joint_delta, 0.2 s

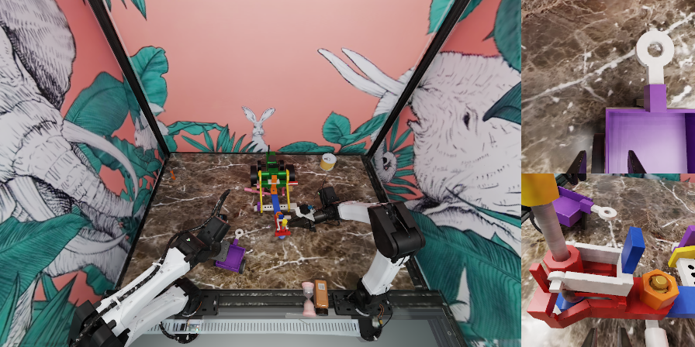R joints 15 104 50 -16 -66 -72, 276 -72 75, -10 92 -37, 99 12 4, 14. L joints -36 51 35 -53 -8 -20, 170 208 90, 37 -11 -92, -26 -97 1, 29. Camera -118 71 880, 63 -2 -77, 0 -100 2

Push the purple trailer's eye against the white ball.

R529497468609518594499 L503539444588497509499
